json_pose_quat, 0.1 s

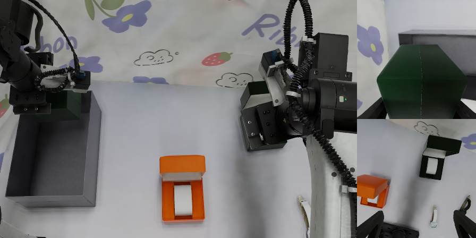R 262 -233 278, 37 7 -92, 30 -95 5, 94. L 338 232 224, 21 2 -98, -97 -8 -21, 78. Camera -12 -66 826, 44 2 -90, 4 -100 0
{"right": {"position": [0.262, -0.233, 0.278], "rotation": [0.005, -0.969, -0.154, -0.194], "gripper": 0.094}, "left": {"position": [0.338, 0.232, 0.224], "rotation": [0.079, -0.732, 0.673, -0.072], "gripper": 0.078}}

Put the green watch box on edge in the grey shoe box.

{"right": {"position": [0.256, -0.214, 0.267], "rotation": [-0.020, -0.946, -0.268, -0.184]}, "left": {"position": [0.339, 0.232, 0.199], "rotation": [0.072, -0.738, 0.669, -0.054], "gripper": 0.056}}
